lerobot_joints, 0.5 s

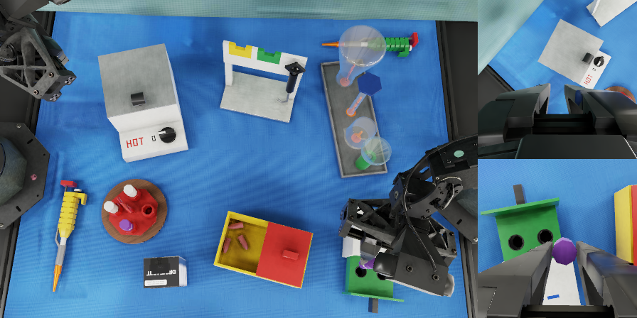R joints 12 -18 44 34 53 -80, -147 -201 156, -49 16 -86, 29 96 2, 17. L joints 20 -38 32 13 75 -23, 123 264 272, 34 -24 -91, -73 -68 -9, 16. Camera -180 4 819, 27 0 -96, 3 -100 1
{"right_j1.pos": 12.3, "right_j2.pos": -18.3, "right_j3.pos": 43.6, "right_j4.pos": 33.9, "right_j5.pos": 53.3, "right_j6.pos": -79.8, "right_grip.pos": 25, "left_j1.pos": 20.3, "left_j2.pos": -37.8, "left_j3.pos": 32.1, "left_j4.pos": 13.4, "left_j5.pos": 75.4, "left_j6.pos": -22.8, "left_grip.pos": 23}

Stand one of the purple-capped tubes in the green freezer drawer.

{"right_j1.pos": 16.5, "right_j2.pos": -19.1, "right_j3.pos": 52.9, "right_j4.pos": 38.3, "right_j5.pos": 49.8, "right_j6.pos": -88.9, "right_grip.pos": 0, "left_j1.pos": 20.3, "left_j2.pos": -37.8, "left_j3.pos": 32.1, "left_j4.pos": 13.4, "left_j5.pos": 75.4, "left_j6.pos": -22.8, "left_grip.pos": 23}
